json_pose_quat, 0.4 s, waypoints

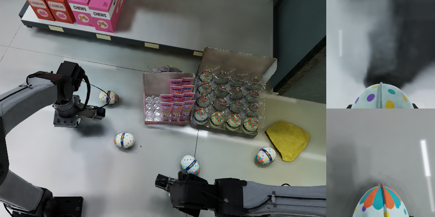R 40 -78 32, 13 38 -92, 94 -35 -2, 49. L 281 280 33, 1 20 -98, -100 -2 -2, 49. Camera 0 -4 785, 39 -4 -92, -2 -100 3
{"right": {"position": [0.040, -0.078, 0.032], "rotation": [0.124, -0.805, -0.556, -0.164], "gripper": 0.049}, "left": {"position": [0.281, 0.280, 0.033], "rotation": [0.075, -0.710, 0.697, 0.066], "gripper": 0.049}}

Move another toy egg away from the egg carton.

{"right": {"position": [0.040, -0.081, 0.027], "rotation": [0.117, -0.805, -0.557, -0.167], "gripper": 0.043}, "left": {"position": [0.277, 0.280, 0.028], "rotation": [0.075, -0.704, 0.702, 0.073], "gripper": 0.043}}
